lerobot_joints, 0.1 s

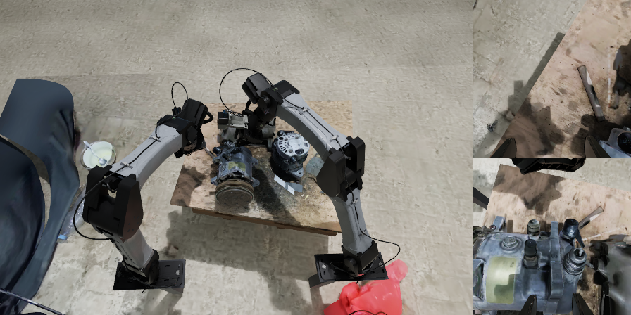R joints 33 130 130 -73 -27 -54, 374 27 181, -4 52 -85, 100 3 -2, 30. L joints -24 99 80 -49 -16 -41, 383 194 144, 42 12 -90, 34 -94 3, 54. Camera -122 48 901, 51 -2 -86, -4 -100 0
{"right_j1.pos": 33.2, "right_j2.pos": 129.9, "right_j3.pos": 129.7, "right_j4.pos": -73.2, "right_j5.pos": -27.3, "right_j6.pos": -54.1, "right_grip.pos": 32, "left_j1.pos": -23.7, "left_j2.pos": 99.5, "left_j3.pos": 79.6, "left_j4.pos": -49.3, "left_j5.pos": -16.3, "left_j6.pos": -40.6, "left_grip.pos": 59}

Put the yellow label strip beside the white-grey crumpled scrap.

{"right_j1.pos": 32.9, "right_j2.pos": 118.6, "right_j3.pos": 113.5, "right_j4.pos": -64.7, "right_j5.pos": -23.8, "right_j6.pos": -41.6, "right_grip.pos": 33, "left_j1.pos": -22.9, "left_j2.pos": 109.9, "left_j3.pos": 87.4, "left_j4.pos": -49.3, "left_j5.pos": -12.6, "left_j6.pos": -43.9, "left_grip.pos": 59}
